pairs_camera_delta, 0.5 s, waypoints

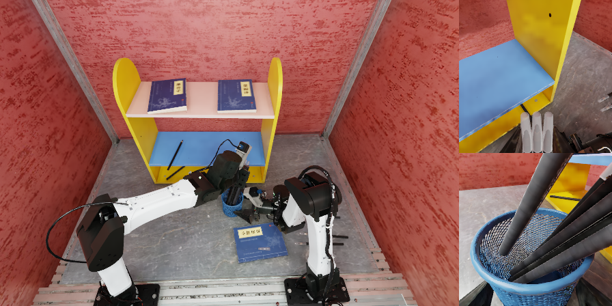R 38 208 887, -95 -5 30, 24 -71 66, 79. L 51 49 785, 47 -24 85, 84 42 -35, 29. Camera 855, 0 -66 -75

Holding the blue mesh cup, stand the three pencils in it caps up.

R: grip=-5 | L: position x=-6 y=+29 z=+20 rotation rx=+2.2 ry=+1.3 rz=-1.6 grip=-5
